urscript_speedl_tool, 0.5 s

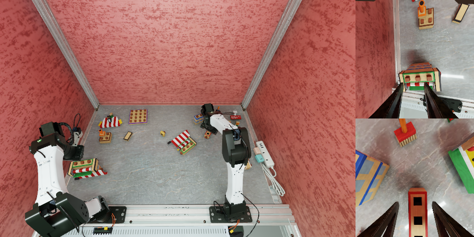R 229 853 613, 23 90 37, 84 0 -54, 65. L -474 701 341, -17 94 29, 99 17 3, 41. Camera 893, 1 77 63, 100 -1 0

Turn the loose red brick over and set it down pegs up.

speedl(in_tool([-0.001, 0.001, -0.001, 0.00, 0.00, 0.00]), a=5) # right
rq_move(74) # right
speedl(in_tool([0.000, 0.000, 0.000, 0.00, 0.00, 0.00]), a=5) # left
rq_move(146) # left
